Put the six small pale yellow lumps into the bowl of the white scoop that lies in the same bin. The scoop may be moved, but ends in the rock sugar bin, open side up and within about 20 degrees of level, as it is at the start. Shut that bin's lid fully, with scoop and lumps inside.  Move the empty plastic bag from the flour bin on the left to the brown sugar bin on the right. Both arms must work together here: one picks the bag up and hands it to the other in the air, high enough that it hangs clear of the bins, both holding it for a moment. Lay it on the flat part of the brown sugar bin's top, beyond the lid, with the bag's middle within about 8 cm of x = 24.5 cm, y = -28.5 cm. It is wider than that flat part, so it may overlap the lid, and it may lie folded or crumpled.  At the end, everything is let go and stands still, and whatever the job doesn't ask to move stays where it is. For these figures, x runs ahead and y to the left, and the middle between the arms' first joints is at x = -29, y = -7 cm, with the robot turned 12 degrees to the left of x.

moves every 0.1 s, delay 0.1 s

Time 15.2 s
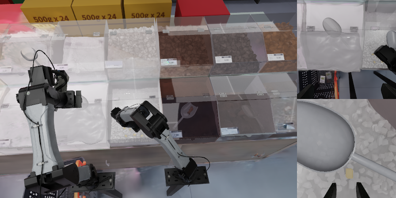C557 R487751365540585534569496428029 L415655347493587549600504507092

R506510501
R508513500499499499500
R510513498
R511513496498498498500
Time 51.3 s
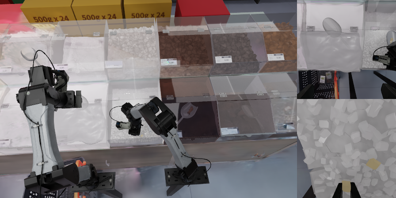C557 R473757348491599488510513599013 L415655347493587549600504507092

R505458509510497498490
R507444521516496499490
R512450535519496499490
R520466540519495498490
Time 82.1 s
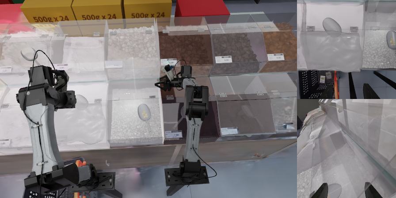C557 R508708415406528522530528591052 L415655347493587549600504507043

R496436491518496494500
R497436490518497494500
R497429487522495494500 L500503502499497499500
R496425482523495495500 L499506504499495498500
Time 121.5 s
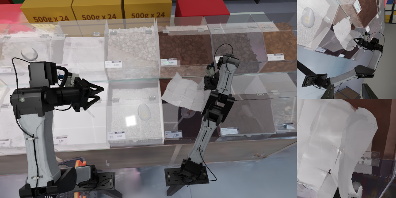C557 R580704397477596513597522506011 L454627339563560549548420536040

hold
hold
hold
hold
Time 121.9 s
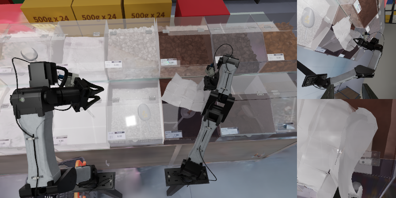C557 R580704397477596513597523506011 L454627339563560549548420536040

hold
hold
hold
hold
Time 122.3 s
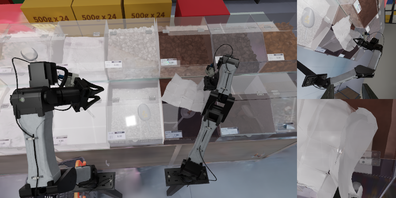C557 R580705397477596512597523506011 L454627339563560549548420536040

R500499500501500500540
R500499501501500500540
R500497501501500500539
R501495501501500500515
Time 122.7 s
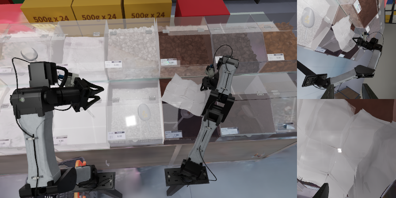C557 R580706396476596512597523506053 L454627339563560549548420536040

R501495501501500500507
R501495502
R501495502
R501497502
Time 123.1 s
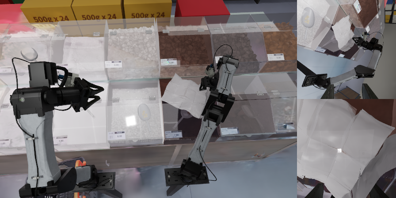C557 R580705397477596512597523506064 L454627339563560549548420536040

hold
hold
R504489498507502501500
R509478495512505502500
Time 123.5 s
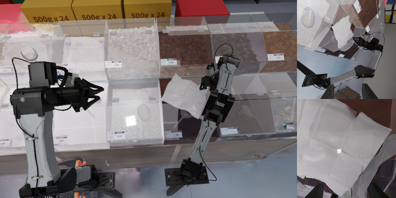C557 R580704398477596515597522507064 L454627339563560549548420536040

R510461483517507503500
R514443474522509502500
R512439467522508502500
R507446465519507502500
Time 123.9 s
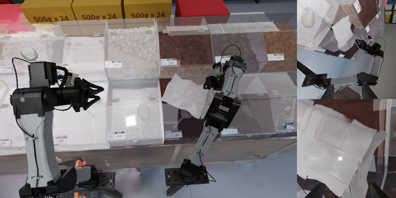C557 R585692392478591535597522503064 L454627339563560549548420536040

R501469476511504503500
R498488487505501503500
R497499494502500502500
R497502495
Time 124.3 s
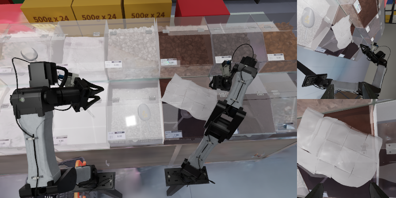C557 R586684388477587544597524502064 L454627339563560549548420536040

R499500495
R499498495
R500496496
R501495497
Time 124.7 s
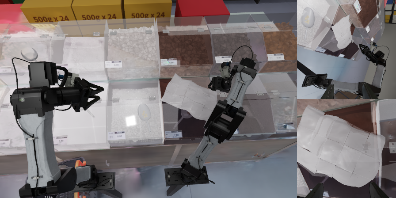C557 R586685387476587544597525502064 L454627339563560549548420536040

R501496498
hold
hold
hold
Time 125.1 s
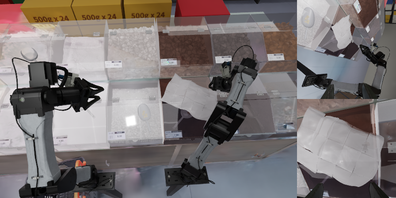C557 R586684386477586545597525502064 L454627339563560549548420536040

hold
hold
hold
hold
